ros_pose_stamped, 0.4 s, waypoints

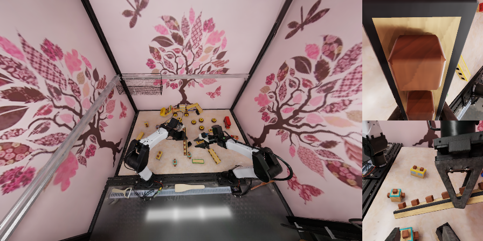R 219 -51 163, -4 95 -30, 100 5 1, 43. L 282 31 130, 6 -66 -75, -29 -73 62, 31. Camera -140 80 871, 64 -3 -77, -4 -100 0
right_pose: {position: {x: 0.2193, y: -0.0513, z: 0.1634}, orientation: {x: -0.554, y: -0.587, z: -0.412, w: 0.423}}
right_gripper: {position: 0.0427}
left_pose: {position: {x: 0.2819, y: 0.0310, z: 0.1304}, orientation: {x: 0.927, y: -0.127, z: 0.080, w: 0.344}}
left_gripper: {position: 0.0312}

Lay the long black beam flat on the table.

right_pose: {position: {x: 0.2315, y: -0.0576, z: 0.1675}, orientation: {x: -0.579, y: -0.566, z: -0.415, w: 0.415}}
right_gripper: {position: 0.0425}
left_pose: {position: {x: 0.2407, y: 0.0805, z: 0.0626}, orientation: {x: 0.975, y: 0.142, z: -0.091, w: 0.146}}
left_gripper: {position: 0.0000}
